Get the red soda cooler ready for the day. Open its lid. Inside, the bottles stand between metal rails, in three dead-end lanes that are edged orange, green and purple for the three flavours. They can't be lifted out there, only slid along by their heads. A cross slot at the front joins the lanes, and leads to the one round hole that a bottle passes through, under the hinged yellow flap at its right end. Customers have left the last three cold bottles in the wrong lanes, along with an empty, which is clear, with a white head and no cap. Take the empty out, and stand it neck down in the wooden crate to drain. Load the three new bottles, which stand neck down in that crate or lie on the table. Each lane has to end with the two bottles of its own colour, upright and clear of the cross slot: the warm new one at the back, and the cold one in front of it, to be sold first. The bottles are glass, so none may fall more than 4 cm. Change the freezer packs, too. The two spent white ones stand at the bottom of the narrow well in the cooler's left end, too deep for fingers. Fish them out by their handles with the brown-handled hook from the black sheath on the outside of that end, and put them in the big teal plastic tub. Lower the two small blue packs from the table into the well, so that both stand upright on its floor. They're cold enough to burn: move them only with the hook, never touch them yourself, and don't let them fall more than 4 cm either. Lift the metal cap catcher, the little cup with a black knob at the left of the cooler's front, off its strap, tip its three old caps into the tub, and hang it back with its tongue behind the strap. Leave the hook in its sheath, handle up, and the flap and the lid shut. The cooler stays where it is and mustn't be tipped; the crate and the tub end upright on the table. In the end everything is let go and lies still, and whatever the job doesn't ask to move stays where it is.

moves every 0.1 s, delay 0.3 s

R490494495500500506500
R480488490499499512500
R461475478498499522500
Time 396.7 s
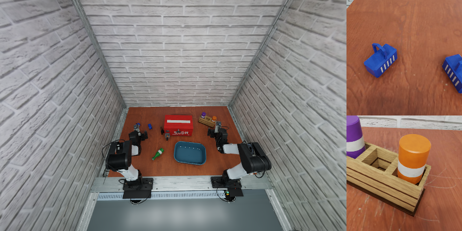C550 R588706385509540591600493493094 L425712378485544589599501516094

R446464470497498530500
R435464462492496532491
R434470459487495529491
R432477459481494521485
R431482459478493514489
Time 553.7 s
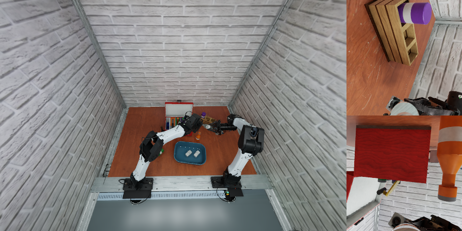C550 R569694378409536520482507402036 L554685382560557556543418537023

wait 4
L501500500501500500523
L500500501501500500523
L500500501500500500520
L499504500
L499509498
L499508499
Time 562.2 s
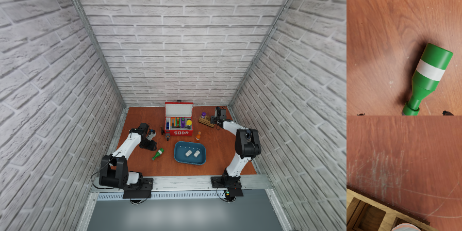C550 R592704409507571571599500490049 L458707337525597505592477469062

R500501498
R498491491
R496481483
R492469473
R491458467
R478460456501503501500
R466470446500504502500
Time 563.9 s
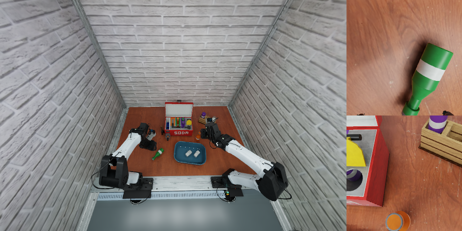C550 R555686364490568572599509506048 L458707337525597505592477469062

R507515505499504495500
R506507504500503497500
R504500504502502498500
R504499503502502498500
R504499502501502498500
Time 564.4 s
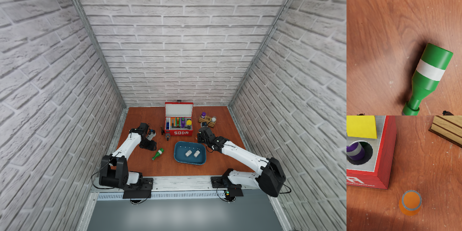C550 R551692360492572569600502509048 L458707337525597505592477469062

R504500502501502498500
R504500501
R503501501
hold
hold
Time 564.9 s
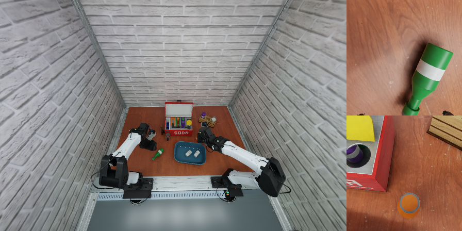C550 R552692360493571570600502508048 L458707337525597505592477469062

hold
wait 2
R499506506
R499513513
R498519520
R496521523
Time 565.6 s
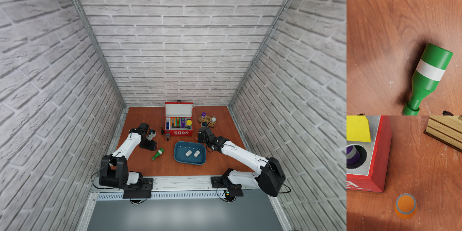C550 R553692361495571570600500507048 L458707337525597505592477469062

R493517522501497501500
R492512520502496502500
R492504513502496502500
R493500507502496503500
R493497503502497502500
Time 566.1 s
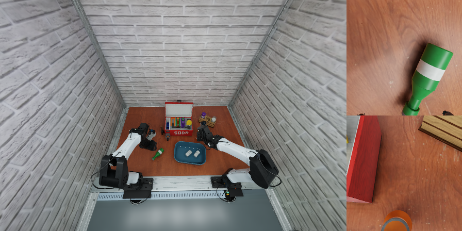C550 R554701368499572569600498504048 L458707337525597505592477469062

R494498501501497502500
R494499500500497501500
R496499500
R496499500
R497499500
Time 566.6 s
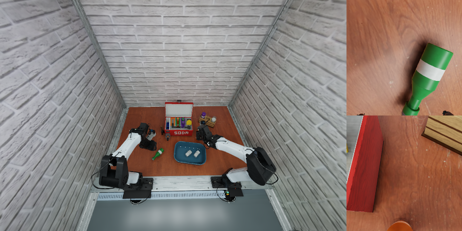C550 R553702370497571571600499505048 L458707337525597505592477469062

R498499500
hold
hold
R500499501500500501460
R500498501500500501460
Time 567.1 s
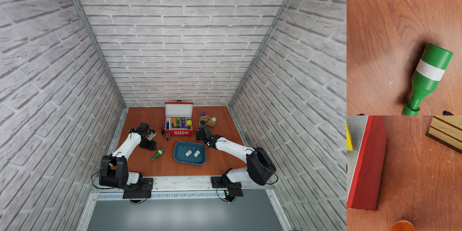C550 R552702370495571570600500507048 L458707337525597505592477469062

R499498501500500500470
R499499500500500500478
R499498500500500500478
R500498501501501500478
hold
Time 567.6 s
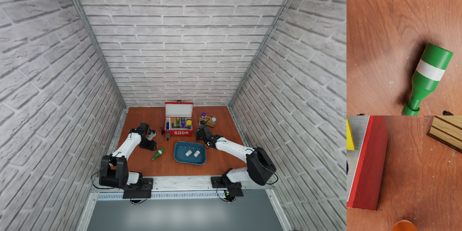C550 R552702370495571570600500507023 L458707337525597505592477469062

hold
hold
R501498501
R501499501
R501499501
R501499501
R501499501
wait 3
R499488500
R499477500
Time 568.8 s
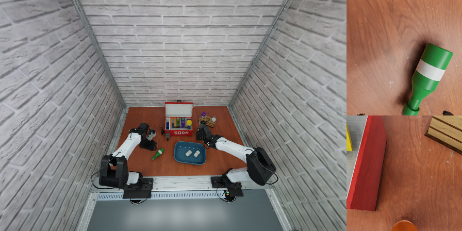C550 R553702370496571570600499506023 L458707337525597505592477469062

R497459504502498498490
R496444507505496496490
R495430512508495493490
R494424514509493490490
R493433515507494493490
